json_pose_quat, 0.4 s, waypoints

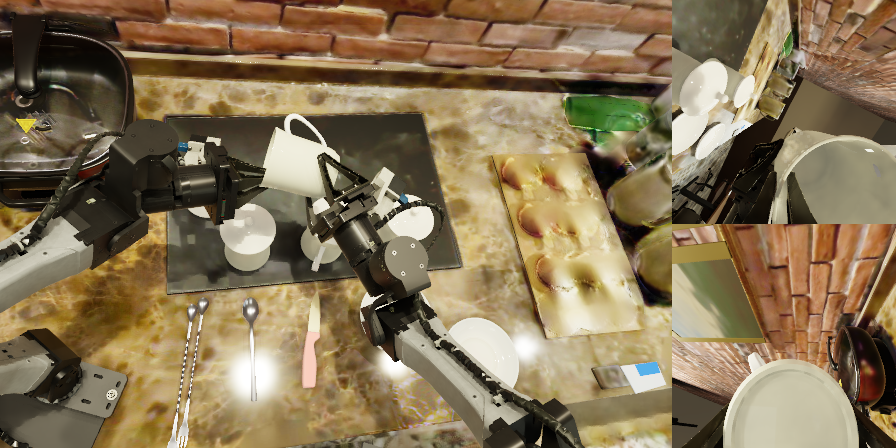R 352 20 297, 64 76 14, 5 14 -99, 78. L 334 86 270, 58 -78 -24, 46 7 89, 9. Camera 1 14 862, 45 -7 -89, 25 -95 20
{"right": {"position": [0.352, 0.020, 0.297], "rotation": [0.716, -0.609, 0.243, -0.239], "gripper": 0.078}, "left": {"position": [0.334, 0.086, 0.270], "rotation": [0.613, 0.679, 0.399, 0.070], "gripper": 0.009}}

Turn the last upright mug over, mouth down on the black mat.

{"right": {"position": [0.354, 0.002, 0.297], "rotation": [0.715, -0.611, 0.242, -0.238], "gripper": 0.037}, "left": {"position": [0.329, 0.106, 0.274], "rotation": [0.612, 0.681, 0.396, 0.071], "gripper": 0.042}}
